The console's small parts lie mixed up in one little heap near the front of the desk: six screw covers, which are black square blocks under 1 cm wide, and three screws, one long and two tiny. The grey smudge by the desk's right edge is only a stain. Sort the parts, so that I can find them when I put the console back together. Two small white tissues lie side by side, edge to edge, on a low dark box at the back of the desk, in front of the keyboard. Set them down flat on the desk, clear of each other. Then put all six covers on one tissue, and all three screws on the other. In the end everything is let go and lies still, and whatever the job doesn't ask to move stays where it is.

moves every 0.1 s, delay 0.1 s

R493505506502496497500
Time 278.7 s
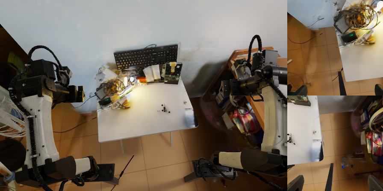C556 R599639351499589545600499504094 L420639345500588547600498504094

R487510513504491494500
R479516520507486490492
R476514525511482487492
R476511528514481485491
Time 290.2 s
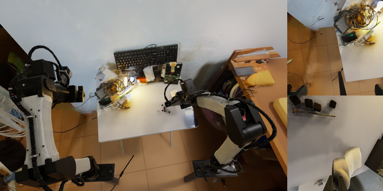C556 R553701376484586548470449581008 L420639345500588547600498504094

R507488477
R504489477506500502493
R502492473507500502493
R498490478509500502493
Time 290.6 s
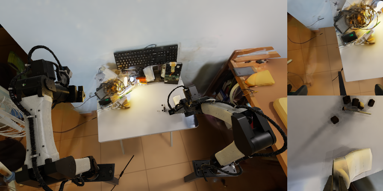C556 R559705364486590541470456585008 L420639345500588547600498504094

R494485492511500503493
R492484498512500504493
R492483502513501504493
R492484502512501504493
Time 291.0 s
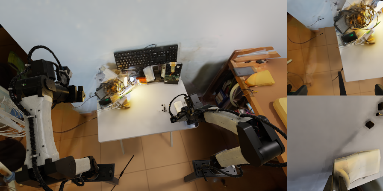C556 R560708354487591539469459586008 L420639345500588547600498504094

R491482507512500504493
R491482510512500505493
R491482510512500505493
R491482509512500505493
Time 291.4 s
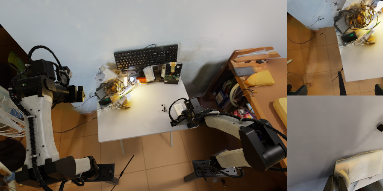C556 R560709350487591539469459586008 L420639345500588547600498504094

R491482510512500505493
R491483509512500504493
R491485508511500504493
R492485509510500504493
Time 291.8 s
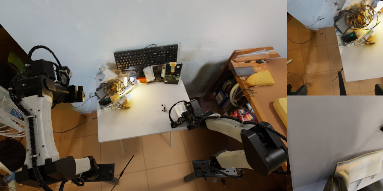C556 R560710348487590541470457585008 L420639345500588547600498504094

R493485510510500504517
R493485511509499504517
R492484511509499504513
R494487508507499503500
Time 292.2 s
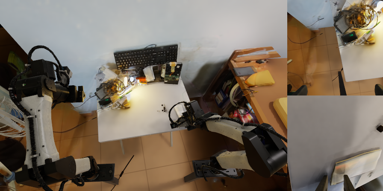C556 R560709348487589544471454584024 L420639345500588547600498504094

R494487508507499503500
R494487509507499503500
R494488510506499503500
R495491509505500502500
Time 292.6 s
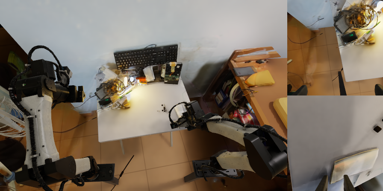C556 R559708348486588546471452583024 L420639345500588547600498504094

R497494506503500501500
R498495504
R499496503
R499497503
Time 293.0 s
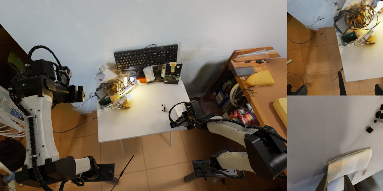C556 R558707349484586548471450581024 L420639345500588547600498504094

R499497503
R499498502
R499498502
R499498502
R499498502
R499498502
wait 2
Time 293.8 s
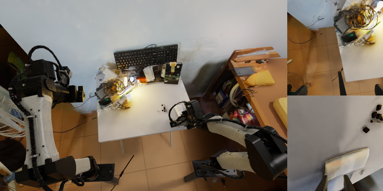C556 R558706350484586549471449581024 L420639345500588547600498504094

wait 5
R502490492
R504480486
R504463488
R503453492
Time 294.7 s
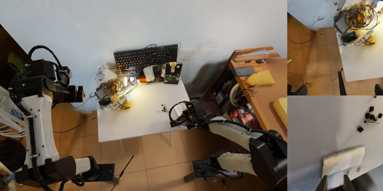C556 R558701349483584551472446579024 L420639345500588547600498504094

R496466505499499499500
R491484513500498499500
R488500518500497499500
R484508526502496500500
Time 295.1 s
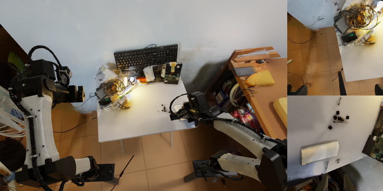C556 R555687354480581555473441576024 L420639345500588547600498504094

R479503535507496502500
R475499542511495503500
R479496535510495503500
R478495537511495503506
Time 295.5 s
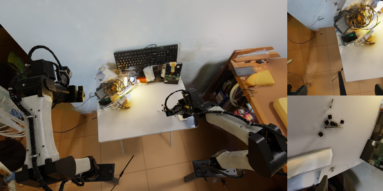C556 R549690362479580557472439575024 L420639345500588547600498504094

R476495539512495504506
R472496544512494504500
R477497534510494503500
R476495535511494504500
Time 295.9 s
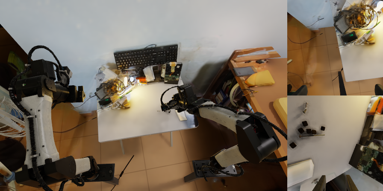C556 R543690373475574562473433569029 L420639345500588547600498504094

R475495537512493504500
R471497542512493505500
R475498533510493504500
R475497533511493504505
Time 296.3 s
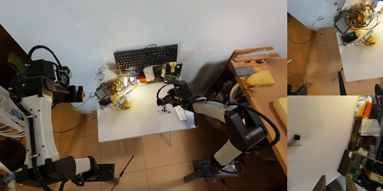C556 R537690383471568568473426562029 L420639345500588547600498504094

R473496535511493504505
R470497541512493505500
R475499532510493504500
R476502531510493503500
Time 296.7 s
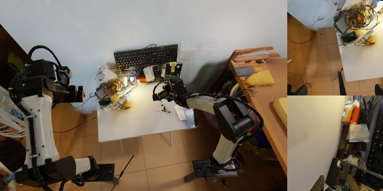C556 R530690394466560572474420555034 L420639345500588547600498504094

R476504531510493503500
R479504528508494503500
R482510523506495502500
R485511519504496501500
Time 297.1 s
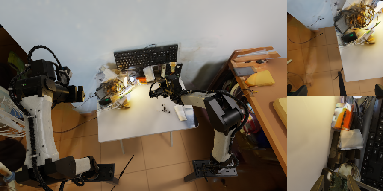C556 R524692402463555575475416549034 L420639345500588547600498504094

R486513519504496501500
R489512512502496500500
R490512509502496500500
R491510509502496500500
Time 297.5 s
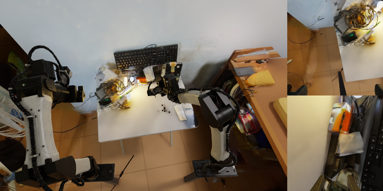C556 R522694407462553576476415547034 L420639345500588547600498504094

R490511510502496500500
R491513508501496500500
R492512507501497500500
R492512507501497500500
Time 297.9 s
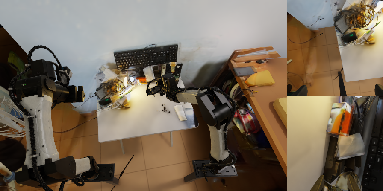C556 R520696409462553576476415547034 L420639345500588547600498504094

R492511508501497500500
R492511507501497500500
R493510504501497500500
R495509502501497500500
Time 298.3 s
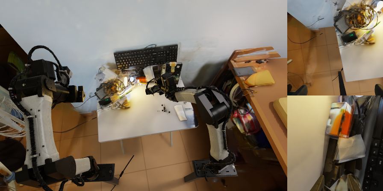C556 R519697411462553576476415547034 L420639345500588547600498504094

R495508501501497500500
R495508501501497500500
R495508501501497500500
R496507501501497499500
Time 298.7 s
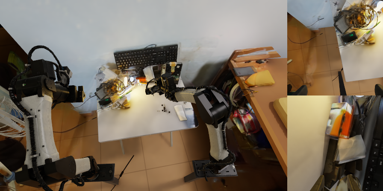C556 R519698412461552576476415547034 L420639345500588547600498504094

R497504500
R498500500
R499498501
hold
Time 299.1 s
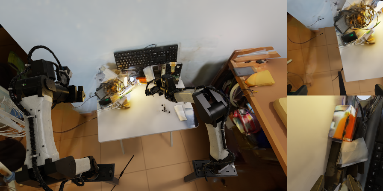C556 R518699412460552575474415545034 L420639345500588547600498504094

hold
hold
R499505506
R496508512
R495512517
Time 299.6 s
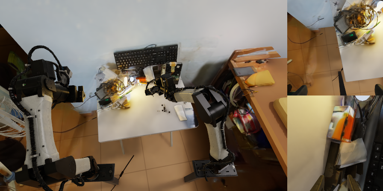C556 R517699413460551576474414544034 L420639345500588547600498504094

R496515517
R499512510
R501511508
R501510507
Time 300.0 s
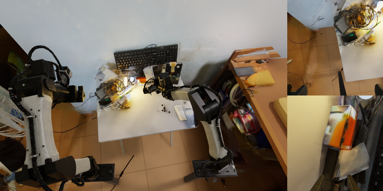C556 R514702418459550576474414543034 L420639345500588547600498504094

R502508506
R502510506
R503512505497501499500
R502512506497501499500
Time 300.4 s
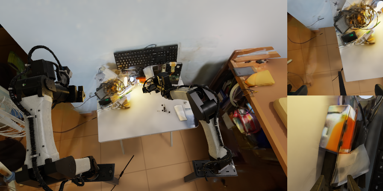C556 R513702420459549577475413542034 L420639345500588547600498504094

R503514504496501499500
R503514505496501499500
R503514505496501499500
R504513503496501498500
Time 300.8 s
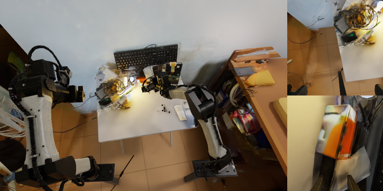C556 R511703423458548577475412542034 L420639345500588547600498504094

R506513500495501498500
R507512498495501498500
R507512498495501498466
R507512497495501498466
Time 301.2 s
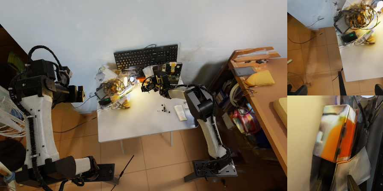C556 R511704424458548577476412541034 L420639345500588547600498504094

R507512498495502498485
R510520494493502496492
R508518495494502497492
R507518494494501497492
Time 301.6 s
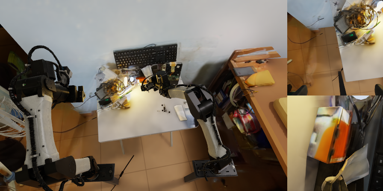C556 R510702424457547577476412540008 L420639345500588547600498504094

R506517494494501497493
R506516494495501497493
R505515495495501497493
R505514495496501498493
R505514495496501498493
R504513495496501498493
R504513495496500498493
R504513495496500498493
R504502491496500498493
R505491488496500498493
R502483478494501497493
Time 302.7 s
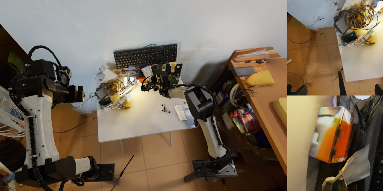C556 R510703424457548577476412541008 L420639345500588547600498504094

R499476470492502497493
R493477463491504496493
R486477458490505497493
R479473459493504498493
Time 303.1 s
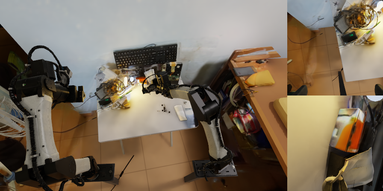C556 R514706413464563569469422555008 L420639345500588547600498504094

R474453467499505502493
R475449468500506504493
R476448472501507505493
R475448473502507505493
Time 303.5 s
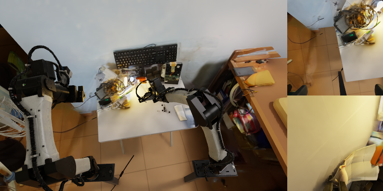C556 R510710397473577558464436567008 L420639345500588547600498504094

R474447473502507505493
R473447474502507506493
R472448474502507507493
R471448474502508507493
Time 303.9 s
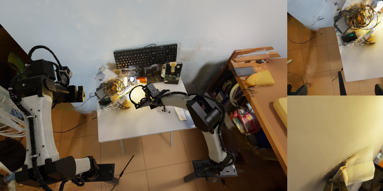C556 R508709383483584551462447576008 L420639345500588547600498504094

R469447476502508508493
R469450474503507509493
R470452473504506510493
R473453485507505511493
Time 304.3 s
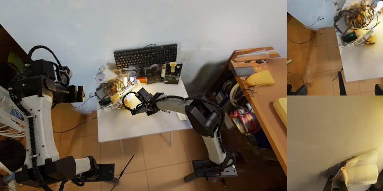C556 R505709369491590543463457582008 L420639345500588547600498504094

R475457486509504513493
R476461485511504514493
R477466480511503514493
R473469479512502515493
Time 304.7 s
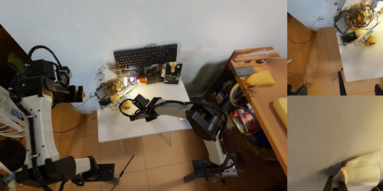C556 R505709359495591541464460584008 L420639345500588547600498504094

R472470489511501516493
R472472493510501516493
R472474494509501516493
R472476492508500516493
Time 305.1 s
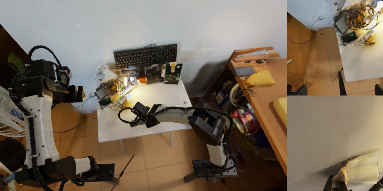C556 R506709352496589545465457583008 L420639345500588547600498504094

R471476493507499516493
R471478494506499515493
R472479495505499515493
R472480494505499515493
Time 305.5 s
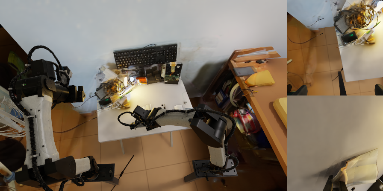C556 R506709349496588548466454582008 L420639345500588547600498504094

R472481492504498515493
R472482491503497515493
R472484490502497514493
R472484491502497514493
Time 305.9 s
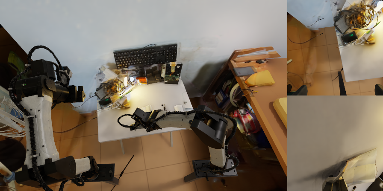C556 R506709348496587550468452581008 L420639345500588547600498504094

R472484492501497514517
R473483494501497514517
R472483494501497514513
R474486494500496512500
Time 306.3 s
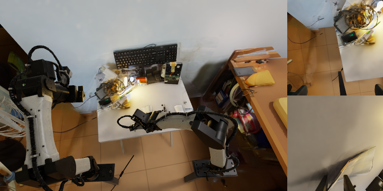C556 R505709347495586551468450581023 L420639345500588547600498504094

R474486494500496512500
R474486494500496512500
R474486494500496512500
R474486494500496512500
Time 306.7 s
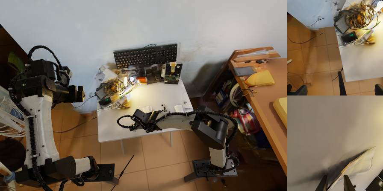C556 R505709347495586551469450581023 L420639345500588547600498504094

R474485494500496513500
R474486494500496512500
R474486494500496512500
R474486494500496512500
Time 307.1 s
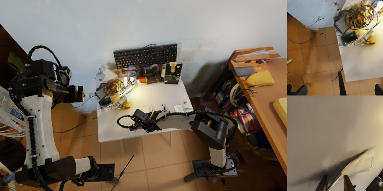C556 R505709347495586551468450581023 L420639345500588547600498504094

R474486494500496512500
R474486494500496512500
R474485494500496512500
R474486494500496512500
R474486494500496512500
R474486494500496512500
R474486494500496512500
R474486494500496512500
R474486494500496512500
R474486494500496512500
R474486494500496512500
R474486494500496513500
R474486494500496512500
R474486494500496512500
R474486494500496512500
R475486494500496512500
R474486494500496512500
R474486494500496512500
R474486494500496512500
R474485494500496513500
R474486494500496512500
R474486494500496512500
R476475487500496512500
R478465481500496512500
R482449484500497512500
R484433495501498514500
R488433510501507517500
R486438518500514520500
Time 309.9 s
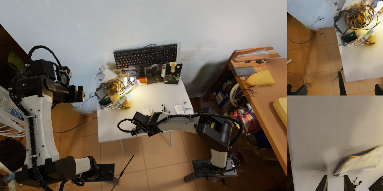C556 R508706340498590544463458583024 L420639345500588547600498504094

R492451524498521521500
R500462524496523520500
R503468524495524519500
R502470525495524519500
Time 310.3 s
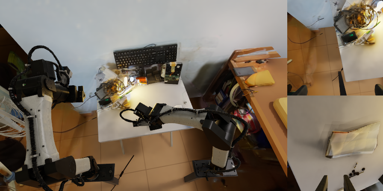C556 R515701344505593537482465592024 L420639345500588547600498504094

R500471526496524519500
R500475526496524518500
R501480526496524517500
R501483526496524516500
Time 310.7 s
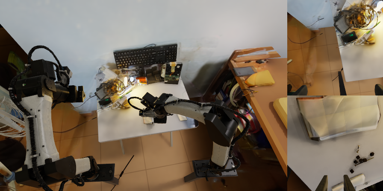C556 R524699349509597524508475596024 L420639345500588547600498504094

R502483527496524516500
R502483529496524515500
R503483530497524515500
R503484530497524514500
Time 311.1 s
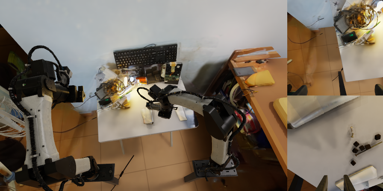C556 R534701353512599509533487593024 L420639345500588547600498504094

R501485528497523514500
R499485528498522513500
R491484524502515512500
R486488521505509511500
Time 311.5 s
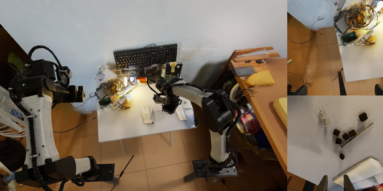C556 R541703358511599495555498583024 L420639345500588547600498504094

R483492520508504511500
R482495521509502510500
R482494522510502510500
R481496522511501510500
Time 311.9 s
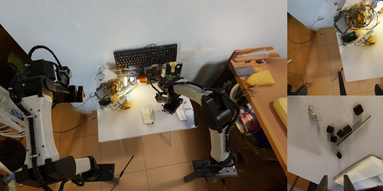C556 R542704357510599490559502580024 L420639345500588547600498504094

R480497523511501510500
R480497525512501510500
R479497527513501511500
R479498526513501511500
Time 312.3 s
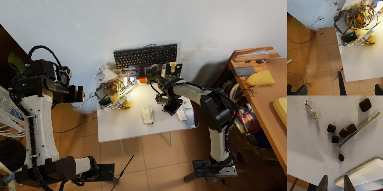C556 R543706356511599489559503580024 L420639345500588547600498504094

R479497527513501511500
R479494528513501510500
R478492528513501510500
R479490527513501510500
